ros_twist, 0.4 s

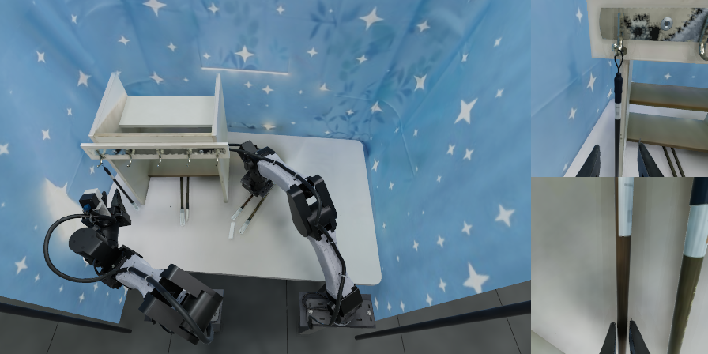R 399 45 14, 7 11 -99, -56 -82 -13, 10. L 251 435 243, 98 21 -1, 21 -98 1, 30. Camera -117 10 947, 53 0 -85, 3 -100 2

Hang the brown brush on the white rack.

right_twist: {linear: {x: -0.035, y: -0.013, z: 0.090}, angular: {x: 0.13, y: -0.47, z: 0.45}}
right_gripper: {position: 0.000}
left_twist: {linear: {x: 0.000, y: 0.000, z: 0.000}, angular: {x: 0.00, y: 0.00, z: 0.00}}
left_gripper: {position: 0.030}
